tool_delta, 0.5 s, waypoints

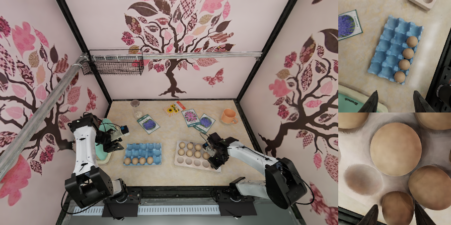R 272 840 289, 1 100 -3, 82 1 57, 49. L -267 669 338, 44 88 17, 37 -1 -93, 50. Camera 888, -1 77 64, 100 1 0

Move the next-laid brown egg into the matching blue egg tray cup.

R504502495500500500500 L500500500500500500499
